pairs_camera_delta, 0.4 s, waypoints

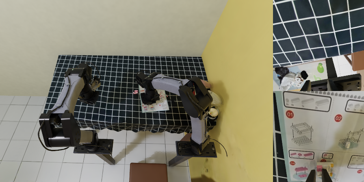R 80 77 951, 2 53 85, 98 -19 10, 11. L -244 64 834, 1 53 85, 96 24 -16, 25. Camera 879, -1 -52 -85

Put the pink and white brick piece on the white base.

R: position x=-2 y=-19 z=-27 rotation rx=+0.6 ry=-0.8 rz=-0.1 grip=+1 | L: position x=+0 y=+0 z=+0 rotation rx=+0.0 ry=+0.1 rz=+0.0 grip=+1
